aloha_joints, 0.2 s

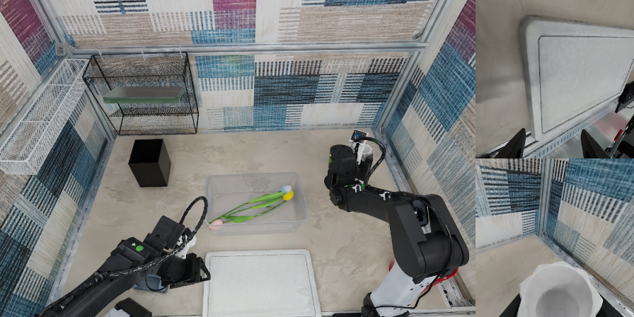R joints 10 97 50 30 53 4, 450 -358 185, 71 -68 -19, -65 -74 17, 54. L joints -30 53 30 -49 27 -34, 116 147 78, -2 -53 -85, 1 -85 53, 53. Camera -117 30 872, 63 0 -77, -2 -100 -2
[-0.529, 0.933, 0.521, -0.847, 0.473, -0.602, 0.58, 0.176, 1.694, 0.865, 0.531, 0.918, 0.078, 0.59]

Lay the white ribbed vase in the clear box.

[-0.529, 0.933, 0.521, -0.847, 0.473, -0.602, 0.58, 0.257, 1.603, 0.926, 0.357, 0.879, -0.039, 0.48]
